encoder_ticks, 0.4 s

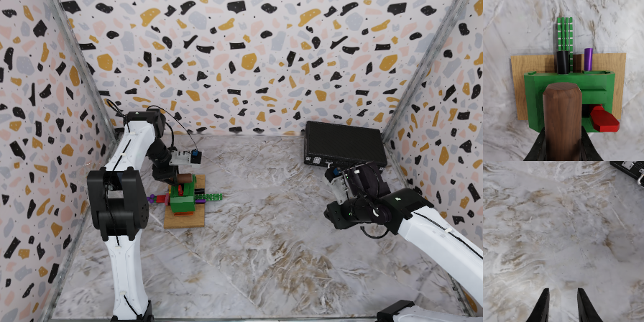R joints 24 68 57 -47 0 0, 276 -189 174, 48 20 -85, 39 -92 1, 28. L joints 0 127 118 -80 16 88, 432 268 119, 3 -29 -96, -100 -4 -2, 30. Camera -136 88 848, 66 -4 -75, -2 -100 3
2322,2822,2692,1512,2045,2043,28,2048,3488,3386,1136,2228,3046,30

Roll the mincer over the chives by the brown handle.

2322,2822,2692,1512,2045,2043,29,2039,3488,3342,1169,2221,3030,0
